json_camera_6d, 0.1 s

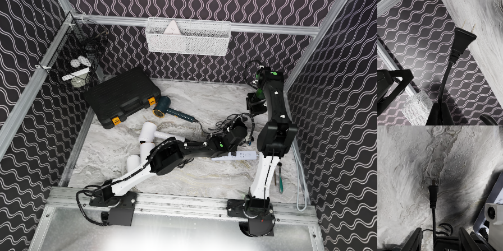R 298 -65 991, -8 46 88, 14 88 -45, 42. L 239 -41 1007, 31 -73 61, -54 40 74, 4. Camera 988, 1 -51 -86
{"right": {"position": [0.298, -0.065, 0.991], "rotation": [0.986, -0.089, 0.139, 0.143, 0.881, -0.451], "gripper": 0.042}, "left": {"position": [0.239, -0.041, 1.007], "rotation": [0.783, 0.561, 0.268, -0.539, 0.397, 0.743], "gripper": 0.004}}

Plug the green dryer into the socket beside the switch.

{"right": {"position": [0.297, -0.065, 1.002], "rotation": [0.989, -0.110, 0.104, 0.146, 0.869, -0.473], "gripper": 0.042}, "left": {"position": [0.241, -0.035, 1.012], "rotation": [0.781, 0.563, 0.269, -0.540, 0.395, 0.743], "gripper": 0.000}}
